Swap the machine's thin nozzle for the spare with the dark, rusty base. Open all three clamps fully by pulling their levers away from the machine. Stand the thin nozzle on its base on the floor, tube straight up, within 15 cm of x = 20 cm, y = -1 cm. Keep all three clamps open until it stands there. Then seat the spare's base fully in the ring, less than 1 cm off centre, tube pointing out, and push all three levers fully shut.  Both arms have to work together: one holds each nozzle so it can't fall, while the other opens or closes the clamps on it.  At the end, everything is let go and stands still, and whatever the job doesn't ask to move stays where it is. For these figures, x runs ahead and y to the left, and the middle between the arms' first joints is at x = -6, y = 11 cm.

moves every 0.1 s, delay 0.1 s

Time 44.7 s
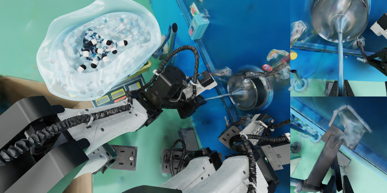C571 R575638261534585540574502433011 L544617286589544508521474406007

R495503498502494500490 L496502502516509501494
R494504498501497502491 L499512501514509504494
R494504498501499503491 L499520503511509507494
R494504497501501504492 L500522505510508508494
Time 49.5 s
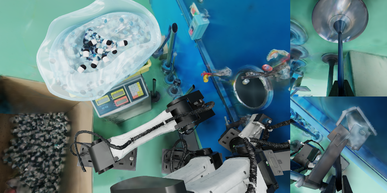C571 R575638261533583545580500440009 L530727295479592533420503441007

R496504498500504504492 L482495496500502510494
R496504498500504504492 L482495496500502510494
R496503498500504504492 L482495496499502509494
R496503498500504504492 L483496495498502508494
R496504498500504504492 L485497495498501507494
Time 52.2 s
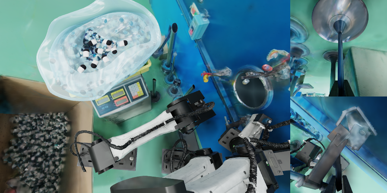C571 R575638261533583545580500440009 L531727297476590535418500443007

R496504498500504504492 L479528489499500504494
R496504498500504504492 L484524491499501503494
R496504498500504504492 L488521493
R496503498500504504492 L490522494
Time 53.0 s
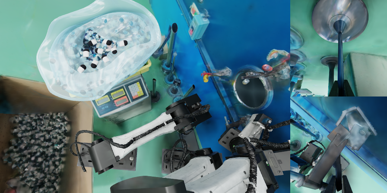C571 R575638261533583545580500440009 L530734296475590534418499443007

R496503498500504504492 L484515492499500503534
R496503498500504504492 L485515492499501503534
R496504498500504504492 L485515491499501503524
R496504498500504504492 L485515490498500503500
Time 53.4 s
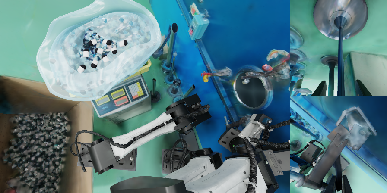C571 R575638261533583545580500440009 L530734296474590535418499443040

R496503498500504504492 L486514490498500503500
R496504498500504504492 L493508494
R496504498500504504492 L500503497
R496503498500504504492 L498502497
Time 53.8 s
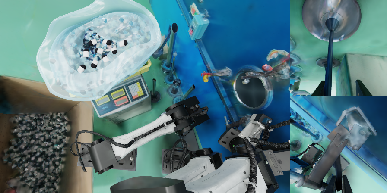C571 R575638261533583545580500440009 L527737295472589535418496443040

R496503498500504504492 L498502497
R496504498500504504492 L498502498
R496504498500504504492 L498502498
R496504498500504504492 L498502498
R496504498500504504492 L498502498
R496504498500504504492 L498501498
R496503498500504504492 L498501499
R496503498500504504492 L498501499
R496504498500504504492 L498501498
R496503498500504504492 L498501499
R496504498500504504492 L498501499
R496503498500504504492 L498481497
R496503498500504504492 L498460496
R496504498500504504492 L501443502500501501500
R496504498500504504492 L513432513503503500500
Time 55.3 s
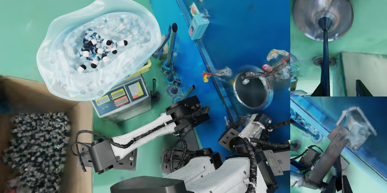C571 R575638261533583545580500440009 L521733292469589533418493443040

R496503498500504504492 L521443533507504498500
R496504498500504504492 L516456546509504500500
R496504498500504504492 L506471545509504502500
R496504498500504504492 L495481549510503505500
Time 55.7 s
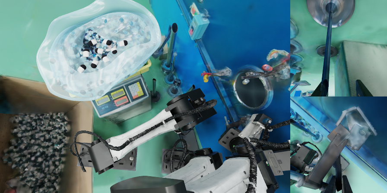C571 R575638261533583545580500440009 L523722296471589535417495444041

R496503498500504504492 L496484554511503505500
R496503498500504504492 L498487559512504505500
R496504498500504504492 L498492563513503504500
R496503498500504504492 L494496561512503505500
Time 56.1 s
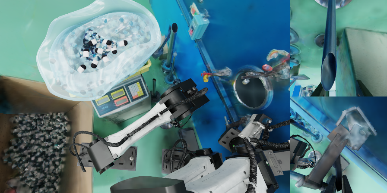C571 R575638261533583545580500440009 L520721308467586539418495443041

R496504498500504504492 L492497554511503505500
R496504498500504504492 L493498550509503505510
R495504498500504504492 L493499547509502504510
R496504498500504504492 L492500544508501504505
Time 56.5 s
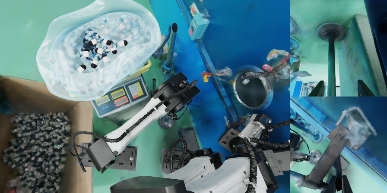C571 R575638261533583545580500440009 L517723320467584543418496443047

R496503498500504504492 L493497536507501504500
R496503498500504504492 L496494533507501504500
R496503498500504504492 L499492531507501503500
R496504498500504504492 L498494526506501503500
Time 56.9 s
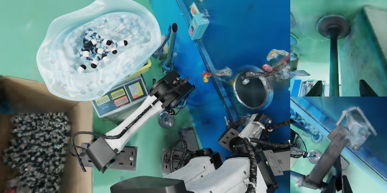C571 R575638261533583545580500440009 L515726327466583545418498442050

R496504498500504504492 L496495524505500503500
R496503498500504504492 L498493525506500503500
R496503498500504504492 L501492526506500502500
R496504498500504504492 L502490526506500502500
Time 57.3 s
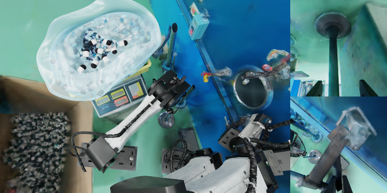C571 R575638261533583545580500440009 L514729329465583544419497442050

R496504498500504504492 L501490524506500502500
R496503498500504504492 L500490521505500502500
R496504498500504504492 L500489518505500503500
R496503498500504504492 L501489517505501503500
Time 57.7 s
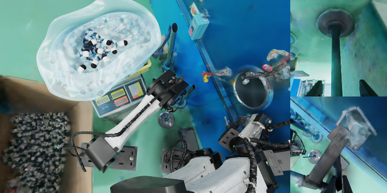C571 R575638261533583545580500440009 L514729331465582545419498441050

R496504498500504504492 L502488517505501503500
R496503498500504504492 L502488517505501503500
R496504498500504504492 L502488517505500503500
R496504498500504504492 L501489515505500502500
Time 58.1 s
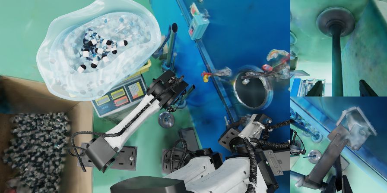C571 R575638261533583545580500440009 L514729332465582546419498442050

R496504498500504504492 L499492510503500502500
R496503498500504504492 L498495504
R496503498500504504492 L500496502
R496504498500504504492 L502497501
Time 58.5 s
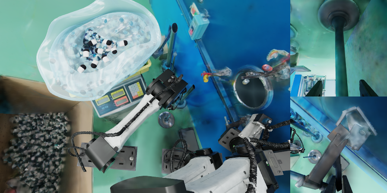C571 R575638261533583545580500440009 L513727335463579549419498442050

R496504498500504504492 L502498501
R496503498500504504492 L503498501
R496503498500504504492 L502498501
R496504498500504504492 L502498501
R496503498500504504492 L502498501
R495504498500504504492 L502498501
R496503498500504504492 L502498501
R496504498500504504492 L502498501
R496503498500504504492 L502498501
R496504498500504504492 L502498501
R496504498500504504492 L502498500
R496504498500504504492 L502498501
R496504498500504504492 L502498501
R496503498500504504492 L502498501
R496503498500504504492 L498502507501500499500
R496504498500504504492 L495504512502501499500
R496504498500504504492 L493506515503501498500
R496503498500504504492 L495507516504501498500
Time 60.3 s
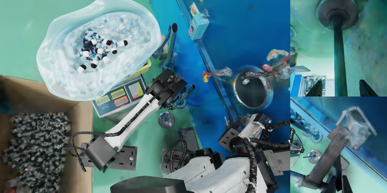C571 R575638261533583545580500440009 L512727336463579549419497442050

R496504498500504504492 L496508514503501498500
R496504498500504504492 L496509511503501498500
R496503498500504504492 L495510510502501498500
R496504498500504504492 L493511509
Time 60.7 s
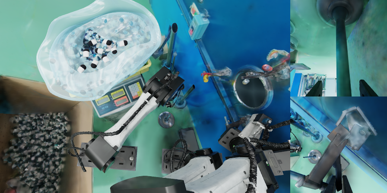C571 R575638261533583545580500440009 L511727340464579550418499442050

R496503498500504504492 L493511508
R496503498500504504492 L494511507501500498500
R496504498500504504492 L497512505
R496504498500504504492 L499512503
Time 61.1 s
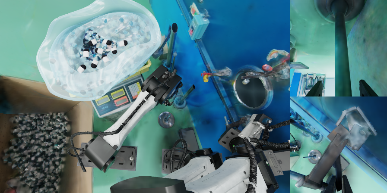C571 R575638261533583545580500440009 L509726343463578550419499442050

R496503498500504504492 L500512501501500498488
R495504498500504504492 L499513498501500498488
R496504498500504504492 L498514498501500498493
R496503498500504504492 L498514498
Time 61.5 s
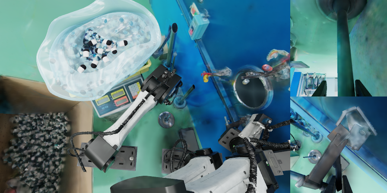C571 R575638261533583545580500440009 L509726344463578551419500442039

R496503498500504504492 L498514497
R496504498500504504492 L497511496
R496504498500504504492 L497507497499500500462
R496503498500504504492 L500502500500500500462
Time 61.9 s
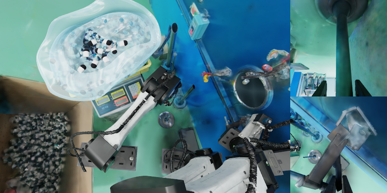C571 R575638261533583545580500440009 L508729343464578551419501442029

R496504498500504504492 L501500501500500499481
R496503498500504504492 L501500501500500499481
R496504498500504504492 L501500501500500499481
R496504498500504504492
R496504498500504504492
R496503498500504504492
R496503498500504504492
R496504498500504504492
R496504498500504504492
R496503498500504504492
R496504498500504504492
R496503498500504504492 L505487513506499500490
R496503498500504504492 L509475526511498500490
R496504498500504504492 L512464525510498499490
R496504498500504504492 L516453524509498499490
R496503498500504504492 L525435519508497494490
R496503498500504504492 L525436520508497494490
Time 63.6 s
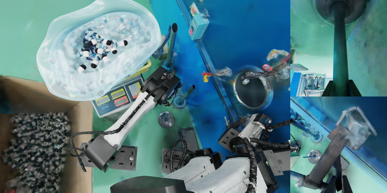C571 R575638261533583545580500440009 L508729342464579550419500442020

R496504498500504504492 L536421521509496490490
R496504498500504504492 L533431525511496492490
R496503498500504504492 L536420514513494489490
R496504498500504504492 L532432513513495491490
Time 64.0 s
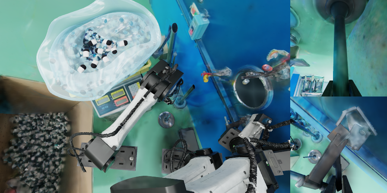C571 R575638261533583545580500440009 L511719342468582548421505439020

R496504498500504504492 L534422502514493489490
R496504498500504504492 L531434508513494491490
R496503498500504504492 L530424498517491489490
R496503498500504504492 L527434506517492491490
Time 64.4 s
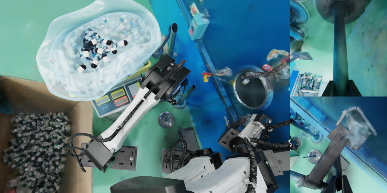C571 R575638261533583545580500440009 L515709337472583548423510437020

R496504498500504504492 L526423496521490490490
R496504498500504504492 L525434505520492492490
R496504498500504504492 L519426491521490491490
R496503498500504504492 L516421482523489490490
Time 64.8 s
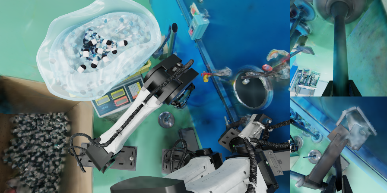C571 R575638261533583545580500440009 L518700330475583550427518434020

R496504498500504504492 L512428488522490492490
R496504498500504504492 L511426484520490490490
R496503498500504504492 L509425481518488486490
R496504498500504504492 L503415475512486482490
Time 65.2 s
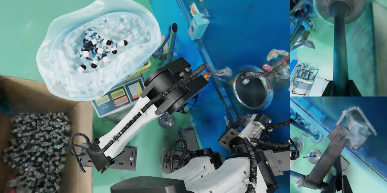C571 R575638261533583545580500440009 L519689318477582553432525431020

R496504498500504504492 L506428488511488485490
R496504498500504504492 L509430489507488482490
R496503498500504504492 L509437489503487479490
R496504498500504504492 L504437481498487476490
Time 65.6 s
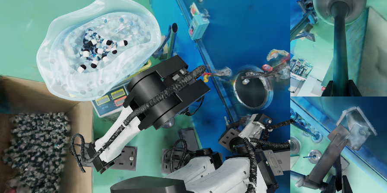C571 R575638261533583545580500440009 L518673311483584552443534426021

R496504498500504504492 L506442481495487475490
R496504498500504504492 L510450483494487474490
R496503498500504504492 L513458484492487474490
R496503498500504504492 L513462484491487473490
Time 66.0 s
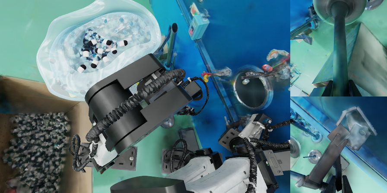C571 R575638261533583545580500440009 L518660303495591542457536417021

R496503498500504504492 L515465484490487473490
R496504498500504504492 L519465484489488471490
R496503498500504504492 L526462487490489469490
R496504498500504504492 L532459489491491467490
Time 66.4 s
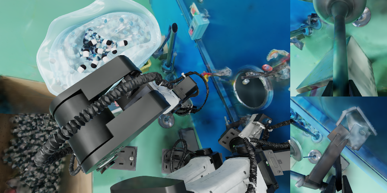C571 R575638261533583545580500440009 L519656297508595529473530408021

R496504498500504504492 L537453492493492465490
R496503498500504504492 L541448495494494463490
R496504498500504504492 L544440499496495461490
R496504498500504504492 L548432503499497459490
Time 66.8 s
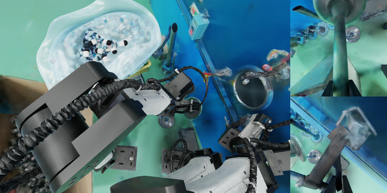C571 R575638261533583545580500440009 L522650293526595518487522403021

R496503498500504504492 L544440506502498465490
R496504498500504504492 L545432508504500463490
R496503498500504504492 L545425508505501460490
R496503498500504504492 L539432507505501465490
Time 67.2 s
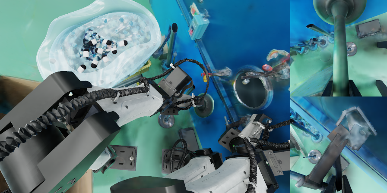C571 R575638261533583545580500440009 L527642292543589515495519402021

R496503498500504504492 L540421506506501462490
R496504498500504504492 L537430507507502467490
R496504498500504504492 L536420505507503463490
R496504498500504504492 L534428505508503467490
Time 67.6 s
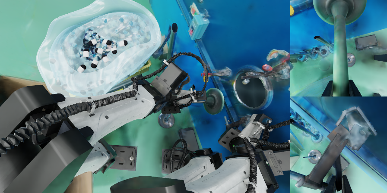C571 R575638261533583545580500440009 L530634292555582515501517402021

R496504498500504504492 L528422500504502464490
R496504498500504504492 L527430500505502468490
R496504498500504504492 L522423496502501465490
R496503498500504504492 L523429498505502468490
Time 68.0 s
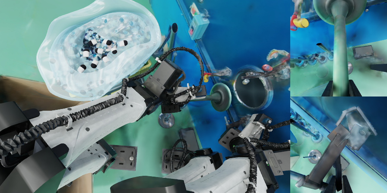C571 R575638261533583545580500440009 L531627291565575514508513401021

R496503498500504504492 L515436491499500470490
R496504498500504504492 L509443486494499472490
R496504498500504504492 L503452480488497474490
R496503498500504504492 L501460475484497476490
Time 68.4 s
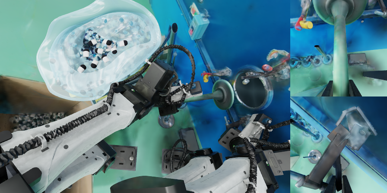C571 R575638261533583545580500440009 L528623288571569513516502401021

R496504498500504504492 L504463477484496478490
R496503498500504504492 L507464481485495479490
R496504498500504504492 L521460491492496479490
R496504498500504504492 L534456499499496479490
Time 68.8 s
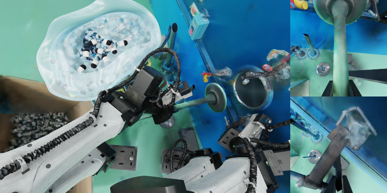C571 R575638261533583545580500440009 L523624282572569507529480406021

R496503498500504504492 L536454503505499480490
R496504498500504504492 L540454504508502481490
R496504498500504504492 L540456507510504482490
R496504498500504504492 L541456509511504482490
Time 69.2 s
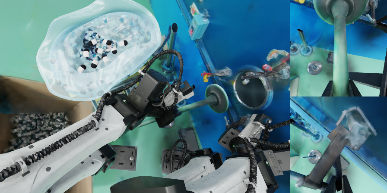C571 R575638261533583545580500440009 L525625279572569505534471411021

R496504498500504504492 L542451511512504481490
R496504498500504504492 L541445514514504479490
R496504498500504504492 L539441517516504478490
R496503498500504504492 L537440518516504477490
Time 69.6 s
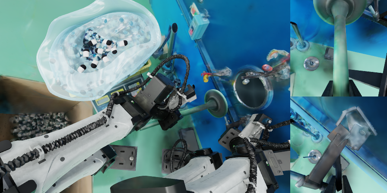C571 R575638261533583545580500440009 L527628277569572502535468412021

R496504498500504504492 L538442518516505478490
R496503498500504504492 L540444516514505479490
R496504498500504504492 L542445516514506480490
R496504498500504504492 L543445515514506480490
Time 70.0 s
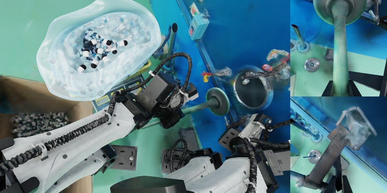C571 R575638261533583545580500440009 L529627278569572502535469412021

R496503498500504504492 L542445515514506480490
R496504498500504504492 L538446514514505480490
R496503498500504504492 L535446514513505479490
R496503498500504504492 L533447513513505479490
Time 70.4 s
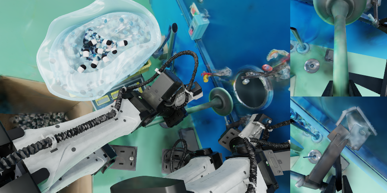C571 R575638261533583545580500440009 L531627278569573501534469411021

R496504498500504504492 L533447513513505479490
R496504498500504504492 L533446513513505479490
R496504498500504504492 L533446513513505479490
R496503498500504504492 L532448512513505480490
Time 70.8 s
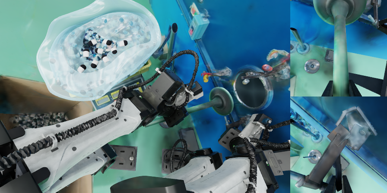C571 R575638261533583545580500440009 L532626279569572502534470411021

R496503498500504504492 L527455509512504481490
R496504498500504504492 L520465506510504484490
R496503498500504504492 L514474505508502488490
R496503498500504504492 L510483506506501492490
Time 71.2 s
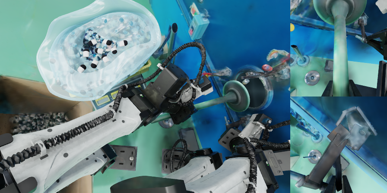C571 R575638261533583545580500440009 L538617280577563503527471408021

R496504498500504504492 L506490506504500495490
R496504498500504504492 L504494505503499497490
R496504498500504504492 L502496504503499498490
R496503498500504504492 L501498504
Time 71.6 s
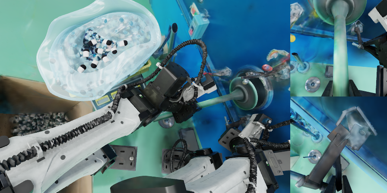C571 R575638261533583545580500440009 L540614281581559504525473407021

R496504498500504504492 L500500503
R496504498500504504492 L499502502
R496503498500504504492 L498502501
R496503498500504504492 L498503501
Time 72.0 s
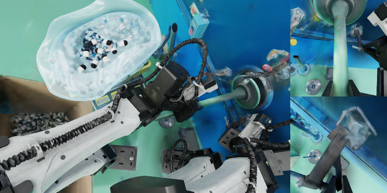C571 R575638261533583545580500440009 L540614282582558505524474407021

R496503498500504504492 L498503501
R496504498500504504492 L501503502
R496504498500504504492 L503502504
R496504498500504504492 L505502505500500502490
R496504498500504504492 L507502506
R496504498500504504492 L510502507
R496503498500504504492 L510503507
R496503498500504504492 L507505506
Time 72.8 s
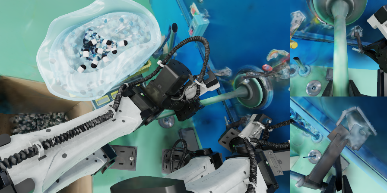C571 R575638261533583545580500440009 L542613282582557505524474406021

R496504498500504504492 L505505505
R496503498500504504492 L504505505
R496503498500504504492 L504505505
R496504498500504504492 L504505505
R496504498500504504492 L503505504
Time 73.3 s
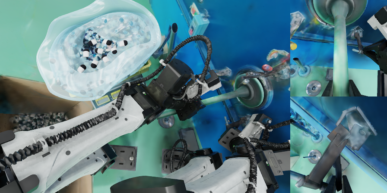C571 R575638261533583545580500440009 L542613283582558505524474406021

R496504498500504504492 L502504504
R496504498500504504492 L501503502
R496503498500504504492
R496503498500504504492
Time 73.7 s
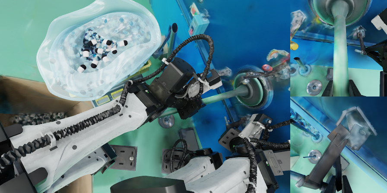C571 R575638261533583545580500440009 L543614284581559505525474407021

R496503498500504504492
R496503498500504504492
R496504498500504504492
R496504498500504504492 L503497499500501500490
R496503498500504504492 L506495498500502499490
R496504498500504504492 L506495498
R496504498500504504492 L503498498
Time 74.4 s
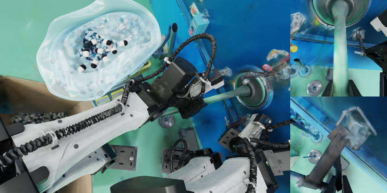C571 R575638261533583545580500440009 L544613284581558505524475406021

R496504498500504504492 L500504498498501501490
R496504498500504504492 L500507499
R496504498500504504492 L500508499498501502490
R496504498500504504492 L501508499498501502490
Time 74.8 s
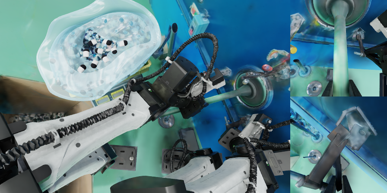C571 R575638261533583545580500440009 L545614284581559504524474406021

R496503498500504504492 L501505500498501501490
R496504498500504504492 L502502500
R496503498500504504492 L503501500
R496504498500504504492 L503501500
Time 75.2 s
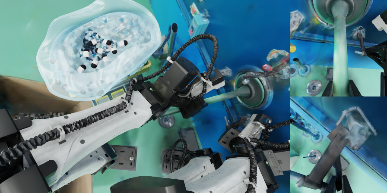C571 R575638261533583545580500440009 L545614284580560504524474406021

R496504498500504504492 L502501500
R496503498500504504492 L502501500
R496504498500504504492 L503502500
R496504498500504504492 L503502500
R496503498500504504492 L503502500
R496503498500504504492 L502502500
R496504498500504504492 L502502500
R500501501500497499492 L503502500
R504498504500491494492 L503502500
R508495506500485489492 L502502500
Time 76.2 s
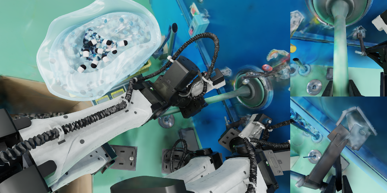C571 R575638261533583545580500440009 L545614284580560504524474406021

R511493508499480485492 L502502500
R516492508498477481493 L503502500
R520491508497474477493 L503502500
R524492507494470474493 L502502500
